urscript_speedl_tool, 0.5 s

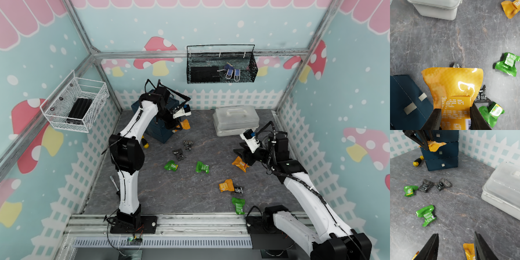R 204 645 413, -62 49 62, 71 1 71, 44. L -83 669 567, 49 86 14, 29 -1 -96, 30. Camera 859, 0 78 63, 100 0 0

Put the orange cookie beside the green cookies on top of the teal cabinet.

speedl(in_tool([0.000, 0.000, 0.000, 0.00, 0.00, 0.00]), a=5) # right
rq_move(132) # right
speedl(in_tool([-0.006, -0.065, -0.148, 0.38, 0.08, -0.59]), a=5) # left
rq_move(255) # left
